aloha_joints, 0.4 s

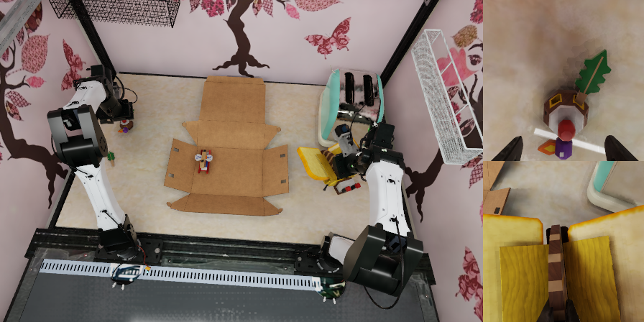R joints -15 66 52 -51 -19 -33, 270 -321 147, 47 21 -85, 38 -92 -2, 9. L joints 17 124 100 -51 0 1, 460 437 56, 25 7 -97, 26 -97 0, 69. Camera -184 -35 915, 50 1 -87, 6 -100 2
[0.298, 2.166, 1.743, -0.890, 0.001, 0.016, 0.76, -0.269, 1.154, 0.910, -0.886, -0.336, -0.570, 0.10]

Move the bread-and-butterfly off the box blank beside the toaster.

[0.298, 2.166, 1.743, -0.890, 0.001, 0.016, 0.77, -0.435, 1.175, 0.847, -0.765, -0.284, -0.476, 0.00]
